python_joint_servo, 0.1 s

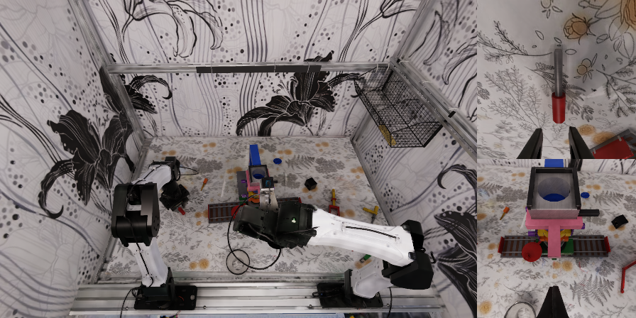R joints 75 90 90 -73 42 64, 193 -19 266, 71 4 -70, 6 -100 0, 0. L joints 2 108 72 -58 5 -42, 318 305 47, -7 -4 -100, 67 -74 -1, 27. Camera -129 58 897, 64 0 -77, -1 -100 -1
right.servo_j([1.317, 1.576, 1.568, -1.267, 0.734, 1.124])
right.gripper.move(0.000)
left.servo_j([0.041, 1.887, 1.253, -1.017, 0.079, -0.730])
left.gripper.move(0.027)

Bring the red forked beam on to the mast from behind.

left.servo_j([0.044, 1.861, 1.260, -1.018, 0.079, -0.731])
left.gripper.move(0.028)
